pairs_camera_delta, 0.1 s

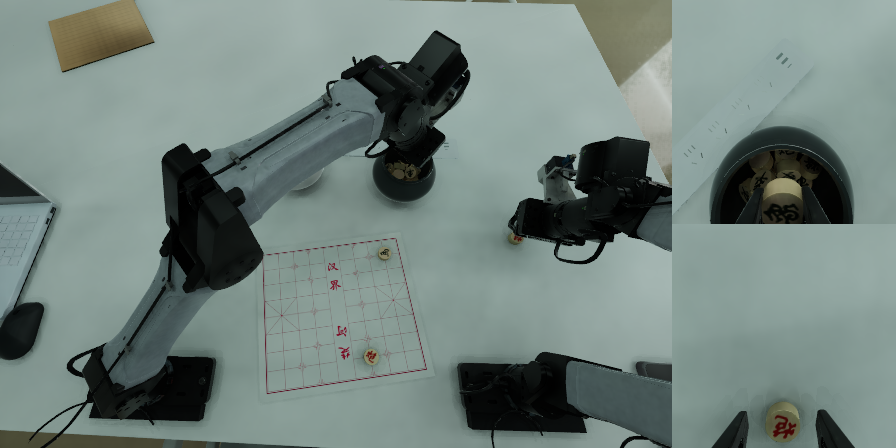R 378 3 562, 8 9 99, 97 21 -10, 45. L 159 -149 548, 42 1 91, 65 69 -31, 25. Camera 561, -1 -40 -92

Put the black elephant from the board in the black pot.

R: position x=+0 y=+5 z=-1 rotation rx=-0.7 ry=+0.0 rz=+0.5 grip=+1 | L: position x=+2 y=-2 z=-2 rotation rx=+0.6 ry=+0.5 rz=-0.2 grip=-11
